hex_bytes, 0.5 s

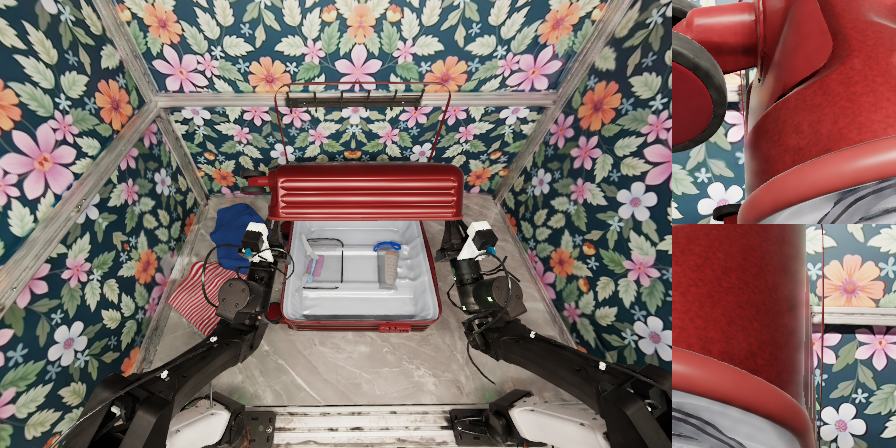R 258 481 407, -13 -36 92, 99 -3 13, 11. L -139 479 403, 14 -36 92, 99 4 -14, 13. Camera 805, 0 77 63, 100 0 0

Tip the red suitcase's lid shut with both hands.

7CF7FA7B780F824803EB87D78077B97F782A7E8E63
